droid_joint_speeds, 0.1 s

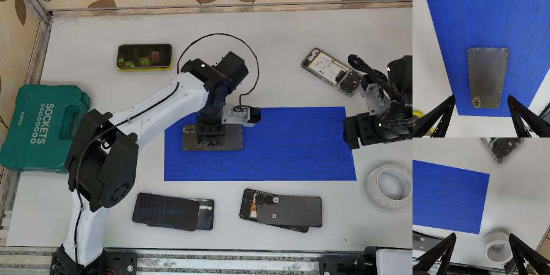R joints -3 86 63 -56 -2 -13, 297 -316 112, 20 2 -98, 18 -98 1, 92. L joints -40 126 102 -63 -1 50, 339 36 52, 4 -1 -100, -100 -2 -4, 91. Camera -1 -5 847, 36 7 -93, 2 -100 -6

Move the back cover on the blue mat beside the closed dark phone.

[0.01, 0.01, -0.01, 0.01, 0.00, 0.01, 0.02, 0.00, 0.00, 0.01, 0.00, 0.00, 0.00, 0.06]
